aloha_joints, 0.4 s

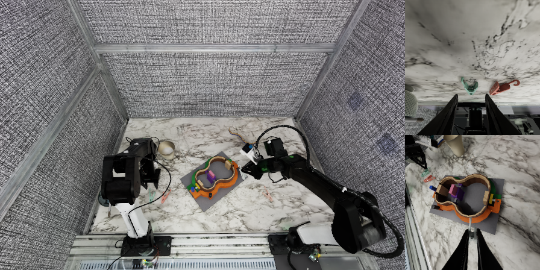R joints 17 79 51 -31 -31 -21, 285 -123 133, 27 63 -73, 77 -60 -23, 12. L joints 3 107 69 -73 -1 2, 243 319 47, -35 0 -94, 0 -100 0, 45. Camera -127 75 880, 64 -1 -77, -1 -100 0
[0.045, 1.866, 1.209, -1.268, -0.020, 0.039, 0.49, 0.303, 1.382, 0.898, -0.546, -0.546, -0.364, 0.13]

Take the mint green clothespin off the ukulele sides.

[0.046, 1.866, 1.209, -1.275, -0.019, 0.039, 0.50, 0.227, 1.462, 1.001, -0.884, -0.336, -0.296, 0.00]
